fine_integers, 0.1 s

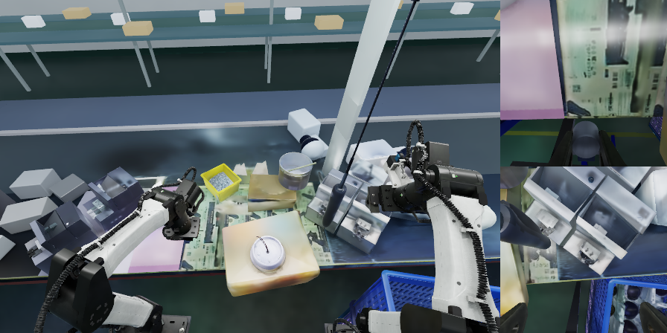R 273 -353 305, 46 -1 -89, 1 -100 1, 94. L 244 239 127, 13 4 -99, 2 -100 -4, 22. Camera -129 -4 849, 70 5 -71, 5 -100 -2
27345,-35335,30536,30447,171,7407,9400,24422,23878,12655,-30944,-322,-2067,2194

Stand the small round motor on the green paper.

27337,-35327,30541,30450,171,7408,9400,26536,23471,5639,-30980,-2004,-3154,1122
